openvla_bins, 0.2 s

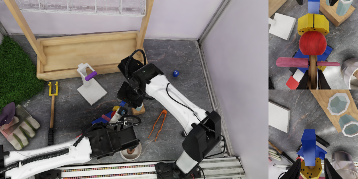R -40 53 770, -37 43 83, 85 51 12, 42. L -99 157 731, -8 -13 99, 85 51 13, 12. Camera 865, 11 -43 -90

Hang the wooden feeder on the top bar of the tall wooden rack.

142 120 120 138 138 128 119 128 128 128 128 128 128 0
